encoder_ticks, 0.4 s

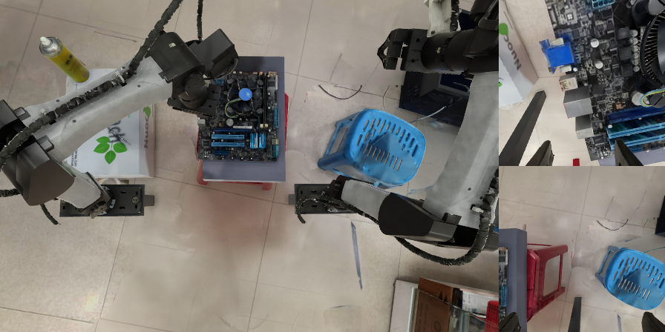R joints -13 78 98 -84 -7 -10, 275 -355 309, 45 1 -89, -2 -100 -2, 92. L joints -50 101 86 -71 0 -38, 217 49 138, 4 -6 -100, -22 -97 4, 49. Camera -5 -12 808, 12 -8 -99, -1 -100 8
1901,2930,3164,1089,1974,1932,92,1475,3198,3029,1238,2051,1620,49

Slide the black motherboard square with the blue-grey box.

1901,2930,3164,1089,1974,1932,93,1480,3176,2975,1315,2050,1492,47
